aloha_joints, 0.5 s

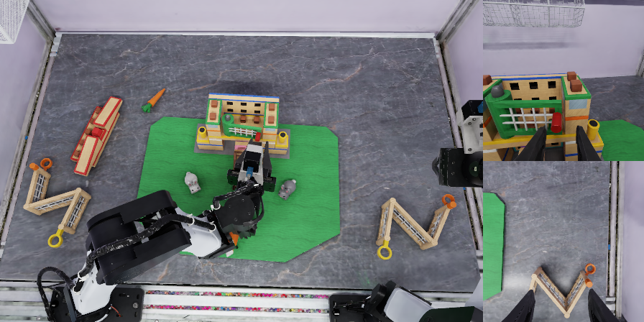R joints -28 75 73 -67 -11 -27, 267 -410 198, 41 0 -91, 1 -100 0, 52. L joints -63 123 48 79 -53 3, 334 -42 126, 99 -17 2, -17 -99 0, 30. Camera -1 -28 863, 38 3 -93, 3 -100 -2
[-1.098, 2.145, 0.842, 1.372, -0.918, 0.060, 0.33, -0.497, 1.308, 1.280, -1.168, -0.192, -0.477, 0.57]

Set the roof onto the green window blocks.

[-0.968, 1.603, 0.636, 0.655, -0.792, 0.117, 0.40, -0.497, 1.308, 1.280, -1.168, -0.192, -0.477, 0.58]
